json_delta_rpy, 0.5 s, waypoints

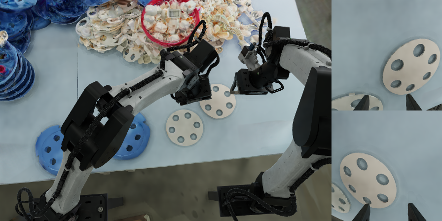R 321 -258 51, 0 34 -94, 4 -94 -34, 46. L 308 -129 49, -1 -33 -94, 5 -94 33, 46. Camera 34 -17 829, 29 -1 -96, -6 -100 -1

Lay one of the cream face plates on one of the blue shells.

{"right": {"position": {"x": -3.8, "y": 8.3, "z": -2.2}, "rotation": {"roll": 2.4, "pitch": 1.4, "yaw": 0.7}}, "left": {"position": {"x": 6.6, "y": -7.7, "z": -3.5}, "rotation": {"roll": -1.7, "pitch": -0.7, "yaw": 0.8}}}
